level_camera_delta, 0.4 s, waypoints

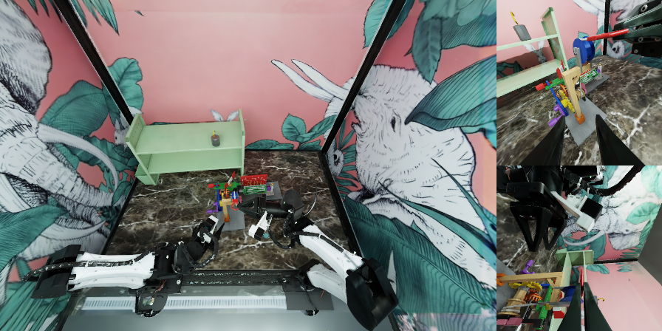R -14 622 310, -100 1 9, 0 -99 11, 3. L -105 707 282, 45 23 86, 86 15 -49, 41. Camera 891, 2 77 63, 100 -2 0

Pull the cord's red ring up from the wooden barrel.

R500500499499499500497 L500499500500500501499
